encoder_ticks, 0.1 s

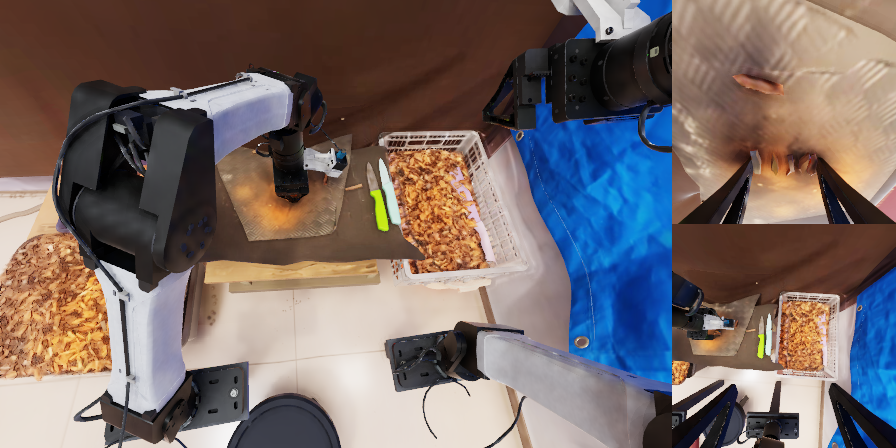R joints -12 76 99 -84 -7 -12, 274 -269 331, 49 2 -87, 3 -100 -1, 95. L joints -28 132 102 -61 0 61, 386 22 23, 0 0 -100, -100 -1 0, 67. Camera 60 8 549, 39 -12 -91, -14 -99 7
1911,2915,3171,1092,1971,1911,95,1724,3546,3211,1359,2047,2740,67

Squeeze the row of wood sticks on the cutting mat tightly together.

1911,2915,3171,1092,1971,1911,95,1725,3549,3211,1352,2050,2741,59
